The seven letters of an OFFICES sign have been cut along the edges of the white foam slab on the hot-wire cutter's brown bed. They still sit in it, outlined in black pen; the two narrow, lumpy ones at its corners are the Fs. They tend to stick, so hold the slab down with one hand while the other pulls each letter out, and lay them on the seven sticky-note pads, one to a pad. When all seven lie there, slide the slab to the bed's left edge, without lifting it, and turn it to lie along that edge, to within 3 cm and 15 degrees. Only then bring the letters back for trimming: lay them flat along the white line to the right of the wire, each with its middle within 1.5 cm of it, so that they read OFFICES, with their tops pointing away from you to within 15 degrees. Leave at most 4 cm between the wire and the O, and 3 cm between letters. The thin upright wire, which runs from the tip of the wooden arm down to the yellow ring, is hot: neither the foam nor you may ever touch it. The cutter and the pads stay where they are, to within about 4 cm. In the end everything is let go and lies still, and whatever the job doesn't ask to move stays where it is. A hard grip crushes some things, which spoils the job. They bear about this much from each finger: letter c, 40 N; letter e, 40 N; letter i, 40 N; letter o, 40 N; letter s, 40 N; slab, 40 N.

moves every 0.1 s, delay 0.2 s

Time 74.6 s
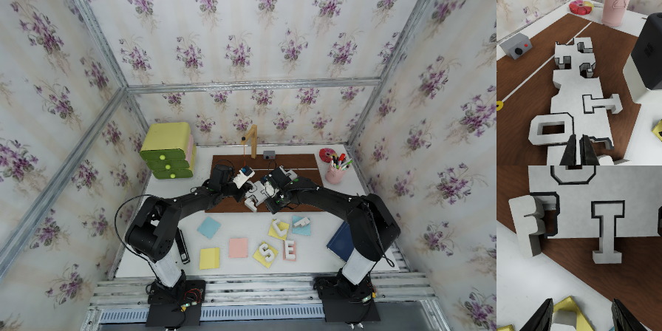C550 R526699355478594528581501558053 L504689371572551548555501417006

R503501514
R502501513 L499504499
R502501512 L499505498
R502501511 L499505498
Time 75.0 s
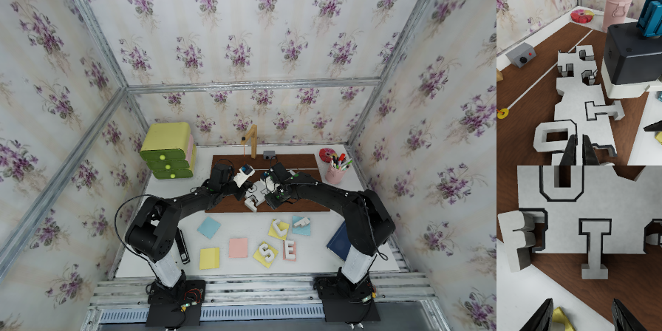C550 R526699360478593528580501560053 L504687373573548550555503417006

R502501510 L499505498
R503501511501500501500 L499504499
R503501508 L499503500
R502502505 L499502500
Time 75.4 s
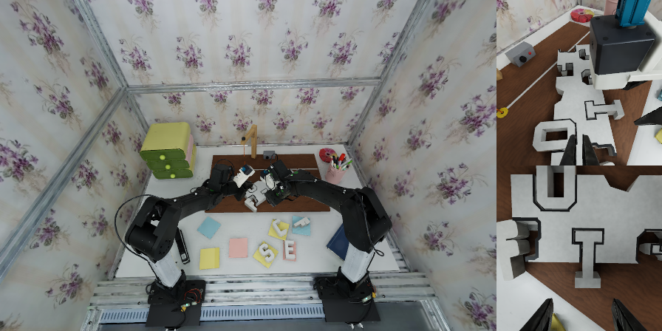C550 R526699363477593529580501561053 L504687372572548549555502417006

R501501503 L499502500
R501501502 L499502500
R501501502 L499502500
R501501502
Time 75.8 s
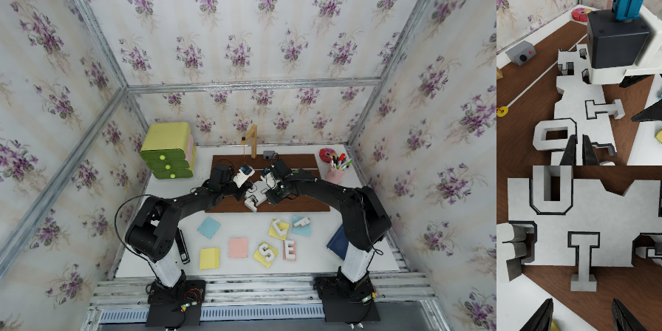C550 R527699364477593529579501561053 L504688372572548550556502417006

R501501502
R501501501
hold
hold
hold
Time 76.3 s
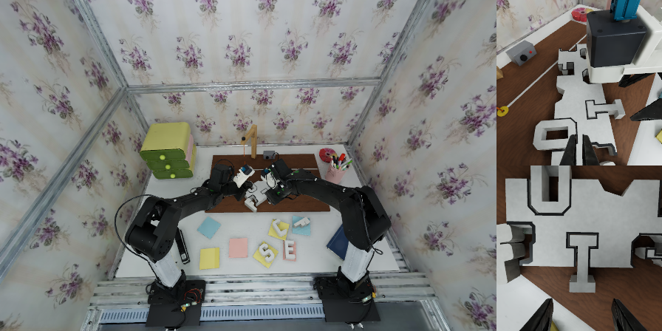C550 R527699365476593529579501561053 L504688372572548550556502417006

hold
R499506501499501500496 L505510500
R498512503499502500500 L510518502499501501500
R498517504 L512526504
R498517503 L513528505501501500500
R499514502 L511523506503501499500
R500513499 L508517506504501498500
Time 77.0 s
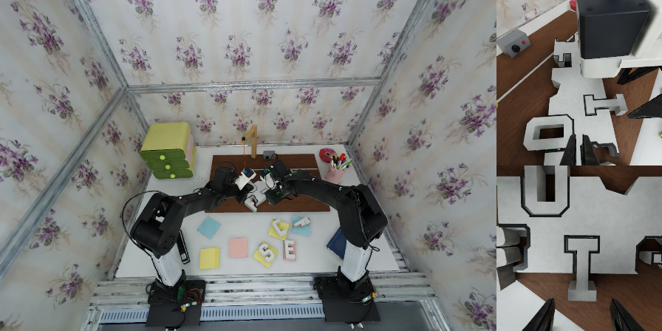C550 R526703366477593529580501560050 L505695372571552548556500417006

R502513497 L507511506504500497500
R502514495 L506508505504500497500
R502513495 L505506504504500498500
R503513495 L504506504504500498500
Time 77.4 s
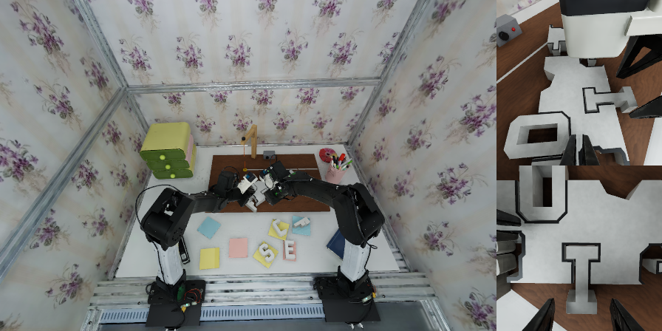C550 R525705367476592530580501560050 L507702373571552547555500417006

R503511495 L504503503503500498500
R503512495 L504504503503501498500
R503512495 L504504503503501498500
R503513495 L503507502
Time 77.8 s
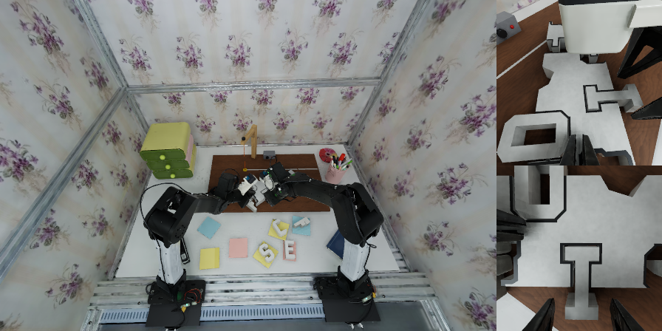C550 R525706367476592530580501560050 L507705373571551548555501417006

R503513494 L503507501
R503511494 L502506501
R503509494 L502505500
R503507494 L502505499
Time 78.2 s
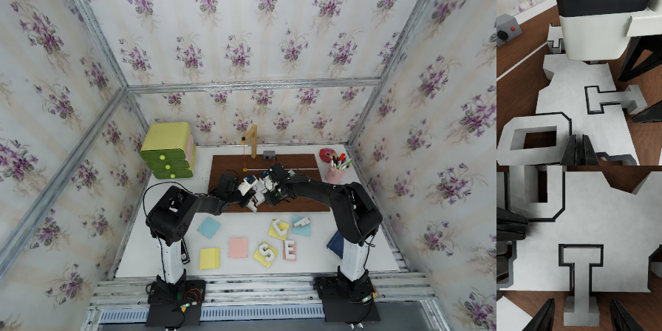C550 R525708367476592530580501560050 L507706374572549549555502417006

R503507494 L501506499
R503506495 L501506499
R502504497 L501505498
R501502498 L500505498
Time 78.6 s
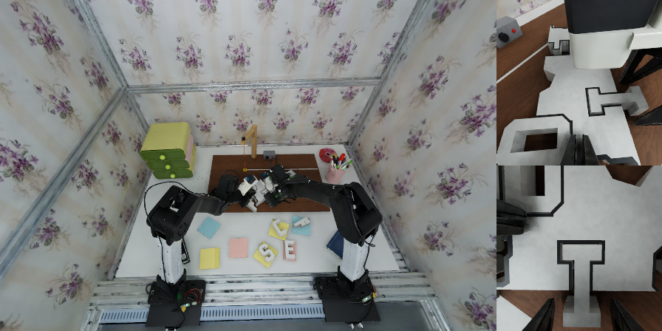C550 R526709366476593529580502560050 L508706374572548549555502417006

L500505497
L500505497
L500505497
L500505497
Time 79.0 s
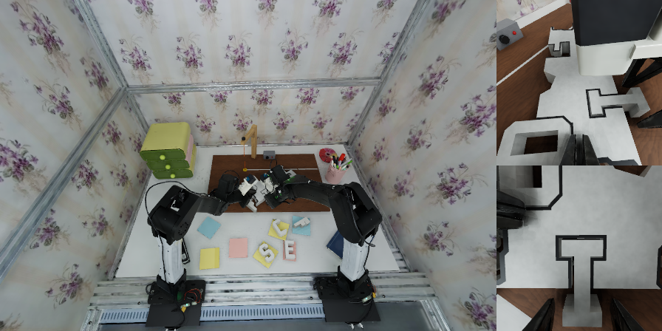C550 R526710366477593529580502559050 L508706375573547550555503417006

L499505497
L499505497
R499500500500500500494 L499505497
R499500500500500500494 L500505497
R500500500500501500488 L499505497
R500500500500501500488 L499505497
R500500500500500501488 L499504497
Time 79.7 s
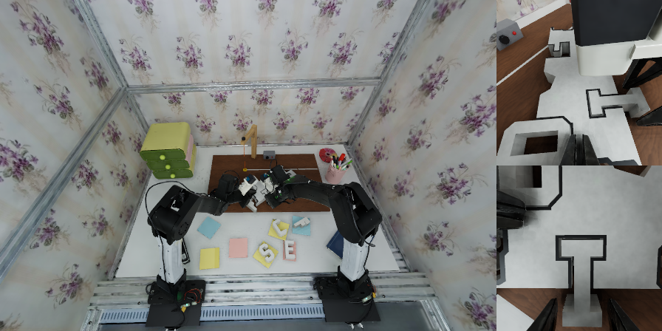C550 R526710366477593529581502559043 L508706375573547550555503417006

R500500500500500500488 L499504498
R500500500500500500489 L499504498
R499500500501500500491 L499504498
R500499500500500500494 L500504498
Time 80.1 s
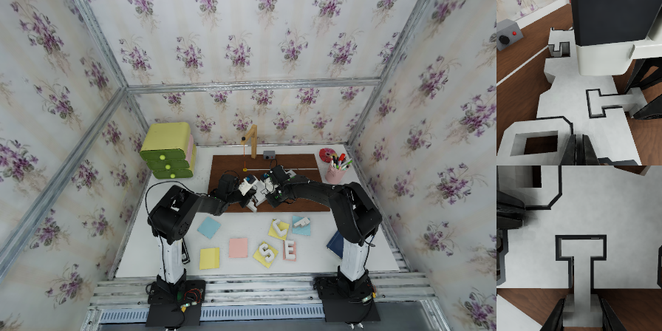C550 R526710366476593529581502559030 L508706375573547550555503417006

R500499501500500500494 L500503498
R501489501500500500504 L500503498
R500478500 L500503498
R499467500 L500502499
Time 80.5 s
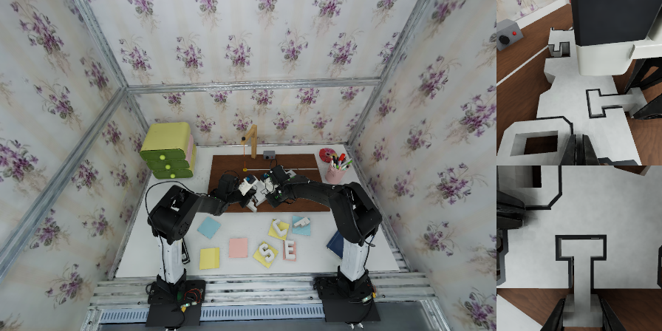C550 R526710366476593529581502559029 L508706375573547550555503417006

R499457501 L499502499
R498459503503500502500 L498503500
R497463505505500503500 L497503502
R496467506506499503500 L496503503499497502500
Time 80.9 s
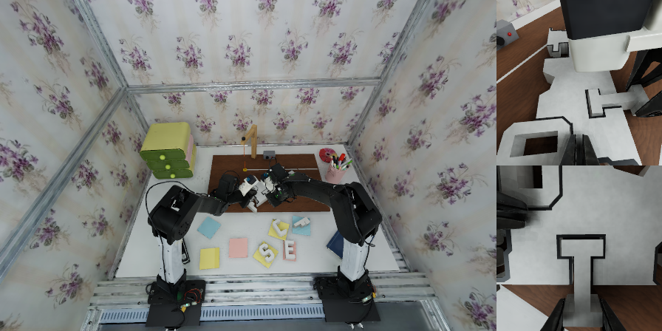C550 R527708364479595525581502558029 L509705374574547548553502415006

R495467507506499504500 L497503503499498502500
R495467507507499504500 L496502503499497502500
R495467507507499504500 L496502503500497502500
R495470507507499504500 L496502503500497502500
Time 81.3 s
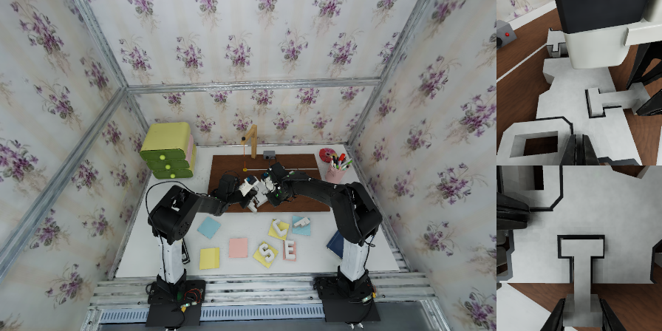C550 R527707364480595524581502558029 L509705373575547547553502415006

R495477507506499503500 L496502503500497502500
R496491506503499501500 L496502503
R501511499 L496502503
R503521495495500497500 L496502503
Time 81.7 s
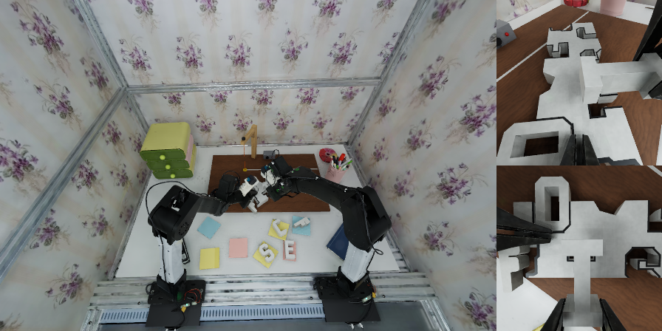C550 R526695366475591532581502559029 L509706373575547547553502415006

R503521495495500497500 L496502503
R503519495495500497500 L496502503
R503513496497500498500 L496502503
R502506497 L496502503
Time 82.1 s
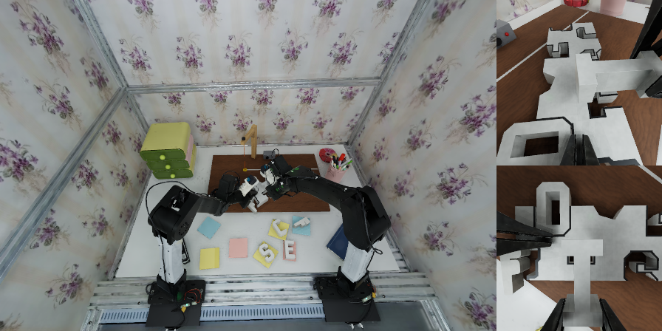C550 R526697367475592531581502559029 L509706373575547547553502415006

R501502499 L496502503
L496502503
R499498501 L496502503
R499498501 L496502503
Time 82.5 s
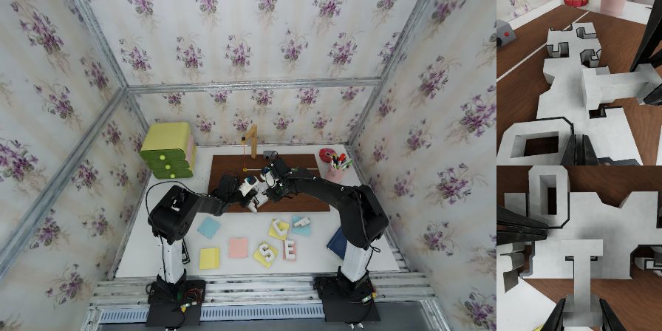C550 R526699366477593529581502559029 L509706373575547547553502415006

R499498501 L496502503
L496502503
L496502503
R500499486 L496502503
R500499471 L496502503
R501498470 L496502503
R496489468 L496502503
R493486469504502503500 L496502503
R494490462503502502500 L496502503
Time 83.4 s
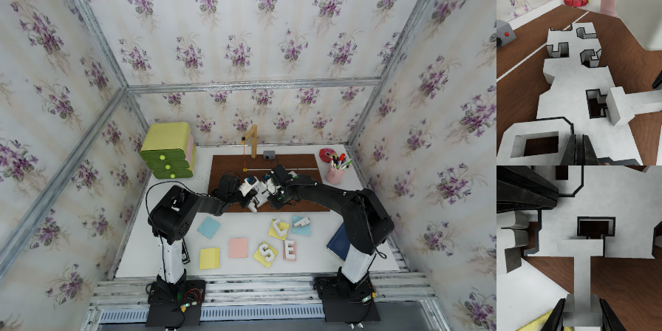C550 R527702357478594526580502560029 L509706373575547547553502415006

R491492459502503502500 L496502503
R488492461502503501500 L496502503
R487493462502504501500 L496502503
R491493473502505501500 L496502503
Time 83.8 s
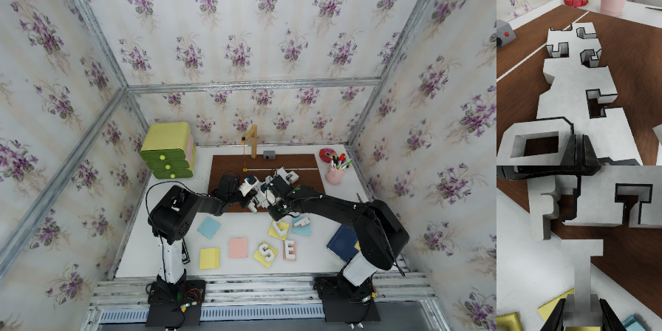C550 R525701344476594526579502562029 L509706373575547547553502415006

R490494474502505501500 L496502503
R486494473502506501500 L496502503
R482495466501505501500 L496502503
R487494474501504501500 L496502503
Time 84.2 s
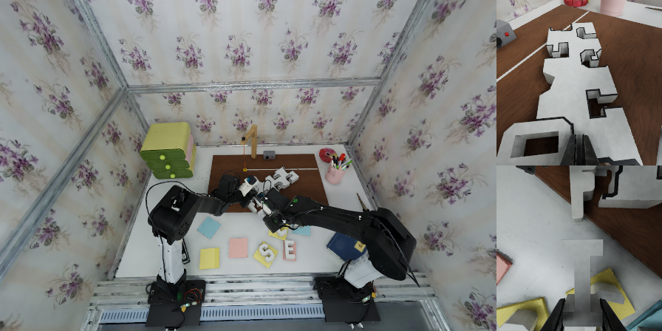C550 R521701334476593527579502562030 L509706373575547547553502415006

R486495477501506500500 L496502503
R483495477501506500500 L496502503
R476495473501505499500 L496502503
R479495480501505500500 L496502503
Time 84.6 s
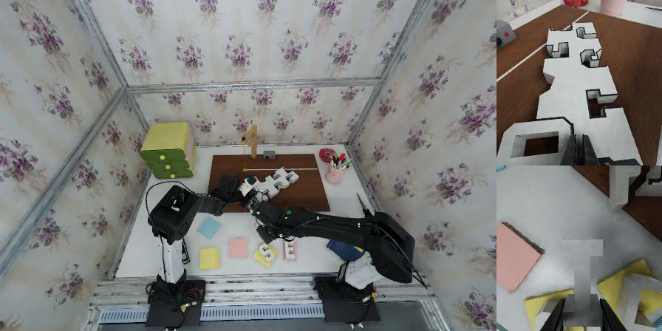C550 R514700324475593527578503562030 L509706373575547547553502415006

R477496486501506500500 L496502503
R475497487501506499500 L496502503
R467496484501505499500 L496502503
R475496487501504499500 L496502503
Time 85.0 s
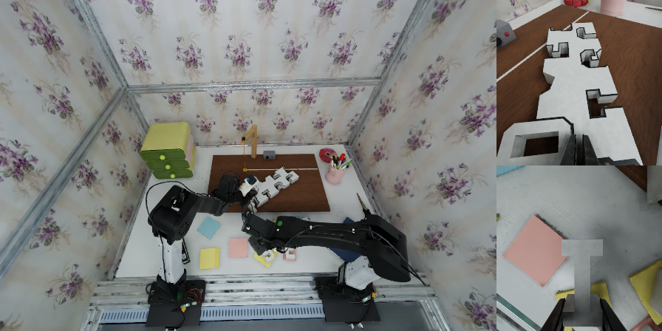C550 R506700315474593527578504562030 L509706373575547547553502415006

R479502490502505499500 L496502503
R482507493502505498500 L496502503
R479511494502505498500 L496502503
R483507495502504499500 L496502503
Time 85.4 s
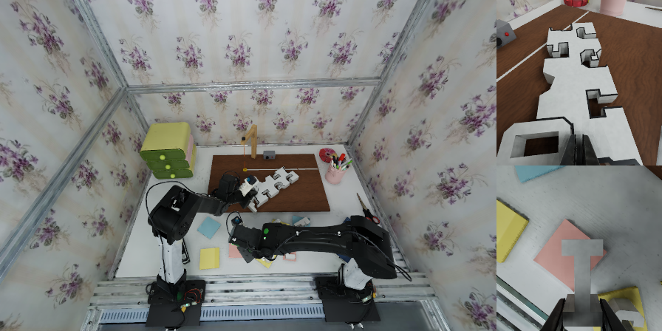C550 R497701309474593526579504562030 L509706373575547547553502415006

R491506500502504500500 L496502503
R495507504503504501500 L496502503
R496509505503503501500 L496502503
R498512504502502500500 L496502503
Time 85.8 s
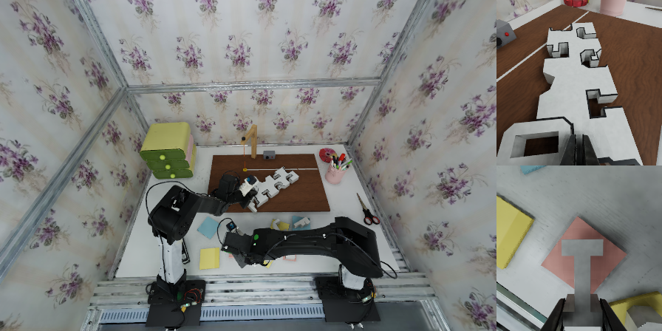C550 R493705307477594526579503561030 L509706373575547547553502415006

R501513502 L496502503
R502513502 L496502503
R502510502 L496502503
R502510502 L496502503
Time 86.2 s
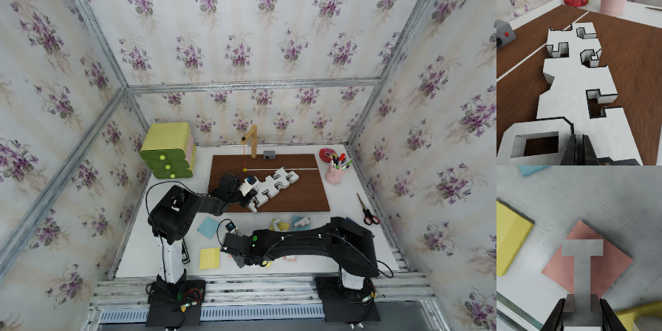C550 R492707307475593527580504560030 L509706373575547547553502415006

R502511502 L496502503
R502509502 L496502503
R503507501 L496502503
R503504502 L496502503
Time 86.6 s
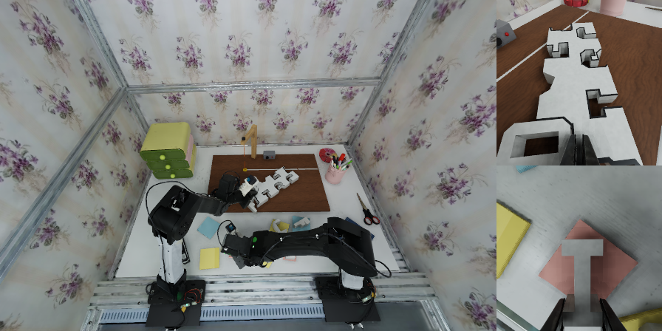C550 R492710307475593527580504560030 L509706373575547547553502415006

R503503501 L496502503
R503503501502502499500 L496502503
R503503501502502499500 L496502503
R503503501 L496502503
